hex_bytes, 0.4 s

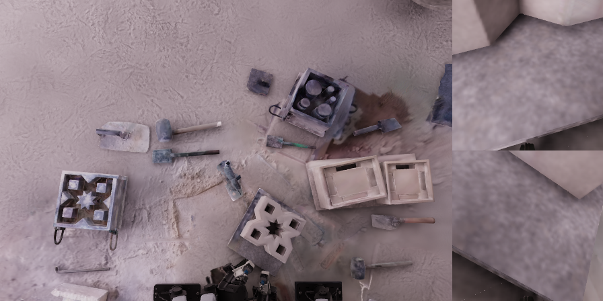R 273 1352 -407, 32 69 65, 93 -36 -8, 0. L 166 1351 -339, 59 61 53, 67 0 -75, 0. Camera 1377, 6 99 12, 100 -6 0

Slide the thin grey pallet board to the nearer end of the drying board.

74877372582474782EFFF6E28017B779370B894FFF
